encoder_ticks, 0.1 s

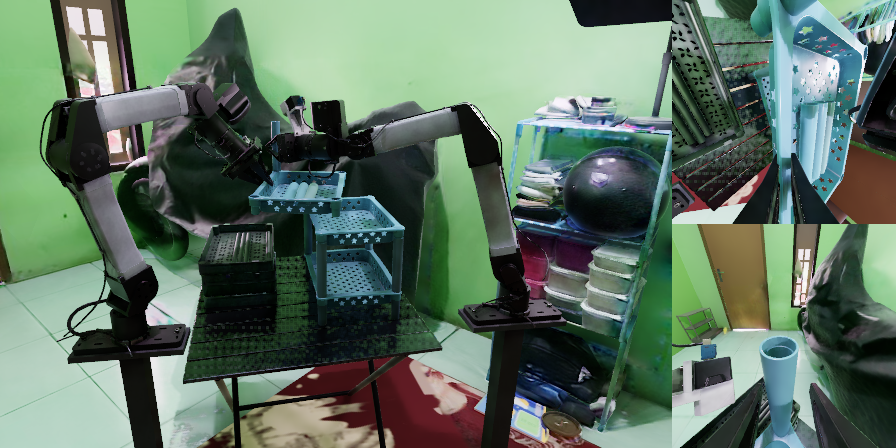R joints 66 107 91 10 25 2, 301 96 342, 76 65 -9, 65 -76 1, 50. L joints -45 76 84 -63 23 -46, 182 124 276, 8 -65 -76, -14 -76 63, 12. Camera -832 102 504, 94 -13 -31, -13 -99 0
2799,3264,3088,2161,2336,2067,50,1535,2918,2998,1332,2315,1525,12

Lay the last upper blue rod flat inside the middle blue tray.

2799,3270,3106,2176,2337,2057,9,1535,2918,2998,1332,2315,1525,0
